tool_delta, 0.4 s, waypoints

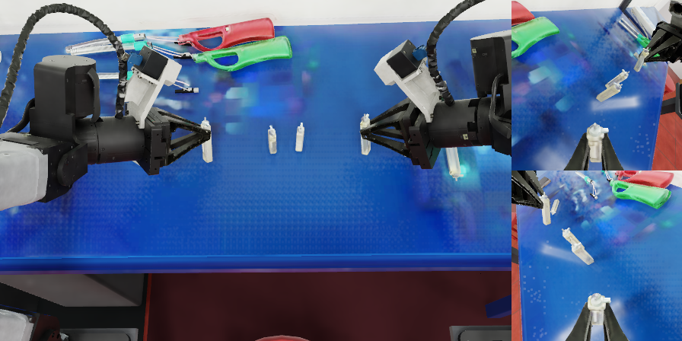R 128 632 322, -81 55 22, 46 34 82, 13. L -106 625 319, 83 47 29, 53 -53 -66, 13. Camera 702, -4 92 39, 100 5 0

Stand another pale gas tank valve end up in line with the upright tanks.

R533479533517530449487 L524530541473525570487
